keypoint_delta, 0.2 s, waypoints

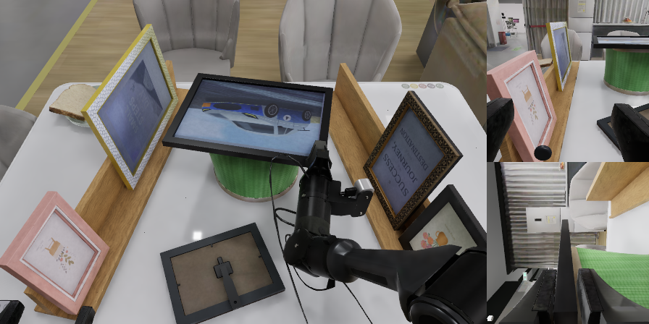R 141 519 483, 21 0 98, 0 100 0, 15. L -276 520 179, 5 6 100, 100 6 -5, 83. Camera 706, -1 75 67, 100 1 0

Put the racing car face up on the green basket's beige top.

R500499500503457498503531501
